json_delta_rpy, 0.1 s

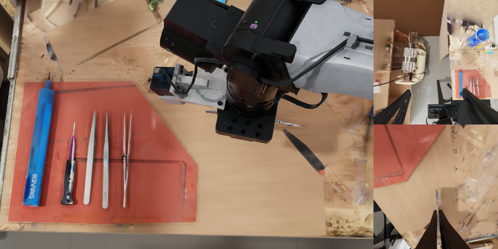R 217 -19 54, 4 5 -100, 98 -19 3, 7. L 273 442 306, 48 0 -88, -1 -100 0, 95. Camera 0 8 702, 30 7 -95, 2 -100 -7

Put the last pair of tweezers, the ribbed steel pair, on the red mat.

{"right": {"position": {"x": -6.5, "y": 13.8, "z": -0.2}, "rotation": {"roll": 0.3, "pitch": -0.5, "yaw": 9.3}, "grip": 0.02}}
